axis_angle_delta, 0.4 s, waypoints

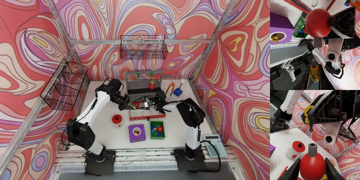R 296 55 198, -23 97 2, 77 17 61, 50. L 238 71 262, -14 -80 -58, 64 -52 57, 18. Camera -140 69 891, 64 -1 -77, -2 -100 -1

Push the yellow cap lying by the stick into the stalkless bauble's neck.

right position: 0.0 0.1 -0.3; rotation: -0.47 0.73 0.51 0.9; gripper: 4.8
left position: 0.0 -0.4 0.0; rotation: -0.85 0.32 -0.42 0.6; gripper: 1.5
